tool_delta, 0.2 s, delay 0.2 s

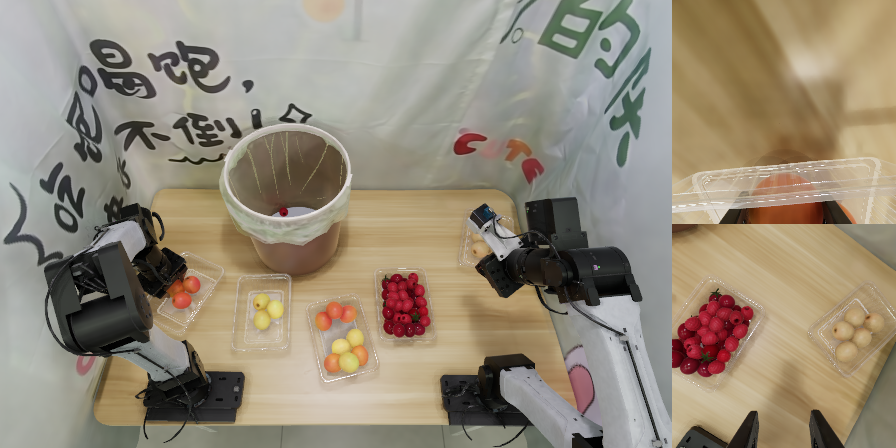R 292 654 337, -17 86 48, 83 -14 55, 34. L -381 868 383, 1 100 0, 52 -1 85, 44. Camera 898, 1 84 54, 100 -1 0

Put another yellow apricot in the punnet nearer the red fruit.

R500500500500500500501 L485500444501499502499
